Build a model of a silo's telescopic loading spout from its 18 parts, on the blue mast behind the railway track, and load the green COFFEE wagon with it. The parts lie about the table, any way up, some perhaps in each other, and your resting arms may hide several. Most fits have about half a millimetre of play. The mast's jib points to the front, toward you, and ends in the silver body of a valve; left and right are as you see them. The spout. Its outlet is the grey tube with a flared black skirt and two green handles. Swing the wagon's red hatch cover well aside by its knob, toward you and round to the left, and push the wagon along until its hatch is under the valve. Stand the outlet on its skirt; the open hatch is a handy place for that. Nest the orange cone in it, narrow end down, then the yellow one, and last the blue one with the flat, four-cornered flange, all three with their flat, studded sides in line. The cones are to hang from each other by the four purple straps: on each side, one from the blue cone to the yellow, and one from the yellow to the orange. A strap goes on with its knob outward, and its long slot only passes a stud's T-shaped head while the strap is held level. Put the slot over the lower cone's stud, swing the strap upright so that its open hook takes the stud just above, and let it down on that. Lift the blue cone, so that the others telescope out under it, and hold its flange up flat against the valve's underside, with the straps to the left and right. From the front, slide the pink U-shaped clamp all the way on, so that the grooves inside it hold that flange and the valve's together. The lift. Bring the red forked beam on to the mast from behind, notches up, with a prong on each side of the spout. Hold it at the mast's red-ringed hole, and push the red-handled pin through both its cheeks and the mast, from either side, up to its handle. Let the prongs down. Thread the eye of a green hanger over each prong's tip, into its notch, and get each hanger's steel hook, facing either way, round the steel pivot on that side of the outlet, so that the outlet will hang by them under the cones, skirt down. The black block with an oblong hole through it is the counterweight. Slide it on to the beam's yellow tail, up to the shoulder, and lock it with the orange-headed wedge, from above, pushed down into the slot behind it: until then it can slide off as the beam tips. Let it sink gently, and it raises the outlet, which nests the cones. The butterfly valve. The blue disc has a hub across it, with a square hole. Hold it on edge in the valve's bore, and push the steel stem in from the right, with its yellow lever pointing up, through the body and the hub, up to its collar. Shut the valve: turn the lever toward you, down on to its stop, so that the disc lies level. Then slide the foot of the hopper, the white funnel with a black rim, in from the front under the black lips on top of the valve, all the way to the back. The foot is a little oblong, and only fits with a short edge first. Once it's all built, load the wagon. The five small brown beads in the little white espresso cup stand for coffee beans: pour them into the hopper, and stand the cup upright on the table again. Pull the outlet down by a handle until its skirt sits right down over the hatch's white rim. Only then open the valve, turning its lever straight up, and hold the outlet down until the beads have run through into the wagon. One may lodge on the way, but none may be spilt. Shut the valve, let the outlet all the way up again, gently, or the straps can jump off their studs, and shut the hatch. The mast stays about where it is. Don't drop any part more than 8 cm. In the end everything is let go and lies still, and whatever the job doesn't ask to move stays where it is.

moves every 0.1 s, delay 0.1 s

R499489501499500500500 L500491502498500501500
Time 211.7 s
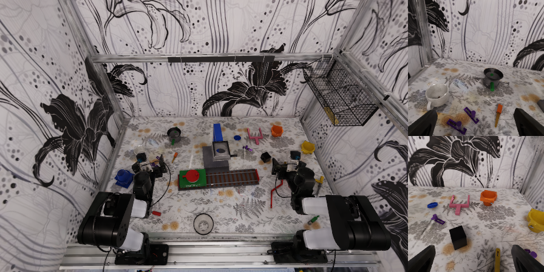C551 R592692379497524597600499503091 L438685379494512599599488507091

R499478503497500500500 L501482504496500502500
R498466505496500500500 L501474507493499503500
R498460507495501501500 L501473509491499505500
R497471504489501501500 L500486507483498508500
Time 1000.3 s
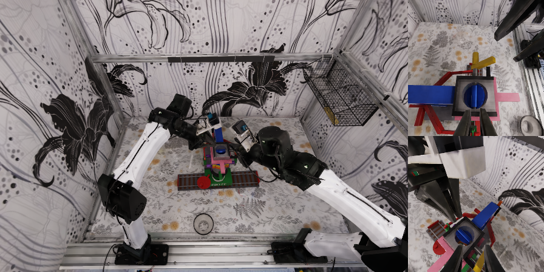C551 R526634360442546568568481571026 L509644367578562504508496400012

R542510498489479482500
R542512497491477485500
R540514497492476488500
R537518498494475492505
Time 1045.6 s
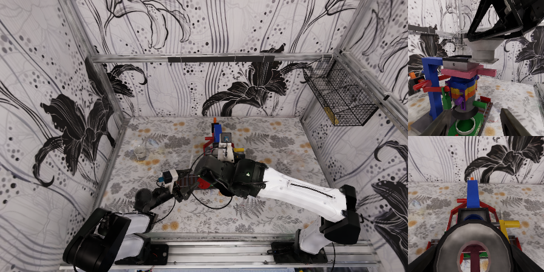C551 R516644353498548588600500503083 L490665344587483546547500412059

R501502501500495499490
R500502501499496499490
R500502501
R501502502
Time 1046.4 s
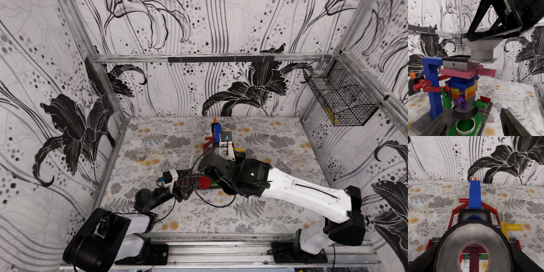C551 R516644354494549587600500507083 L490665344587483546547500412059

R501502502
R501502501
R501502501
R501502501
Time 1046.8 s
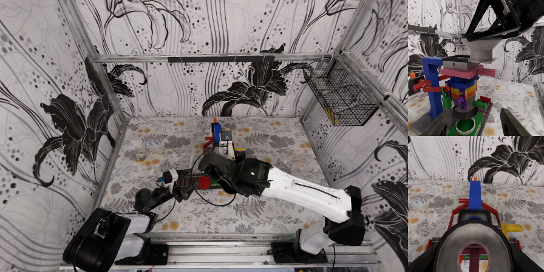C551 R516644354494549587600500507083 L490665344587483546547500412059

R501502501
R501502501
R501502500
R501502500
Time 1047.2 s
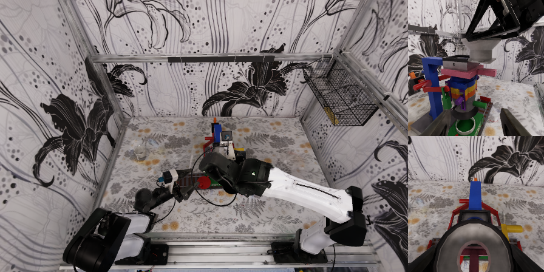C551 R516644355493549587600500508083 L490665344587483546547500412059

R501502500
R501502500
R501502500
R500502500
R501502500
R500502501
R500502503
R500502504
R500502505
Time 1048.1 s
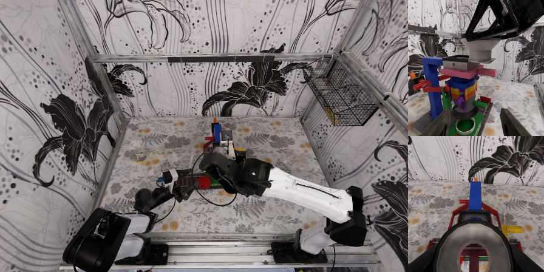C551 R516644355493549587600500508083 L490665344587483546547500412059

R500502506
R501501506
R500501506
R500501506
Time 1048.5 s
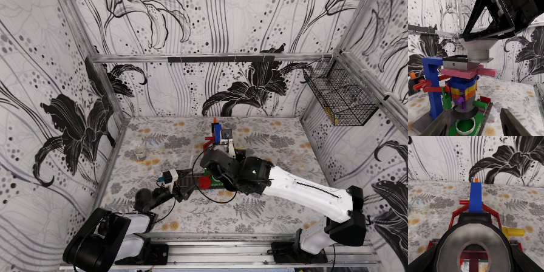C551 R516644356492549587600500509083 L490665344587483546547500412059

R499501507
R499501507
R499501508
R500501508
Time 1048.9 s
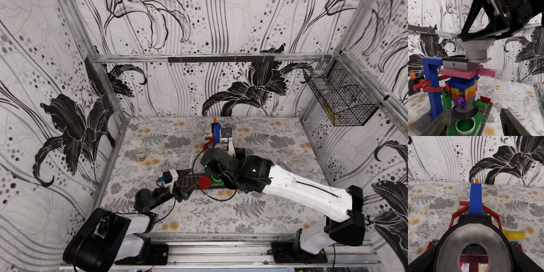C551 R516644358492549587600500509083 L490665344587483546547500412059

R500501508
R500500508
R500500507
R499500507
